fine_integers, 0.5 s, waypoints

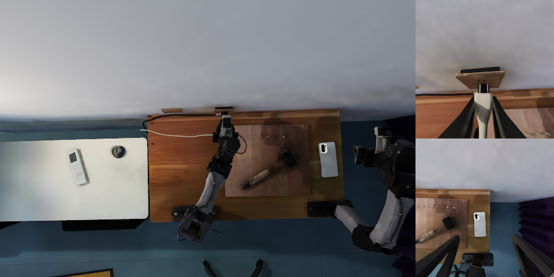R 272 -354 309, 45 -1 -89, 0 -100 1, 92. L 407 160 143, 87 -6 -49, -6 -100 1, 28. Camera 271 238 1450, 5 0 -100, -4 -100 0
27225,-35399,30912,30422,104,7265,9200,40670,16022,14308,26790,-756,15594,2775

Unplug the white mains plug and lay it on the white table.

27223,-35397,30915,30423,104,7266,9200,39487,16691,13484,27211,-396,15379,0
